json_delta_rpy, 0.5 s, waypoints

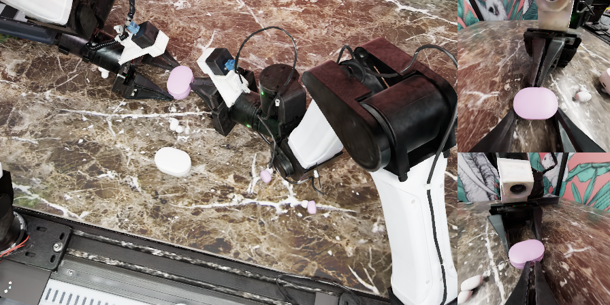R 317 83 24, 35 91 -22, 93 -36 0, 6. L 322 136 12, -2 -91 -42, -100 2 0, 57. Camera -94 -70 700, 40 10 -91, 23 -97 0

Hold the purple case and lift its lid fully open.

{"right": {"position": {"x": -2.9, "y": 16.6, "z": 28.9}, "rotation": {"roll": 4.6, "pitch": -5.4, "yaw": 1.6}}, "left": {"position": {"x": -3.2, "y": -1.7, "z": -2.9}, "rotation": {"roll": 1.1, "pitch": 1.0, "yaw": 0.4}, "grip": 0.57}}
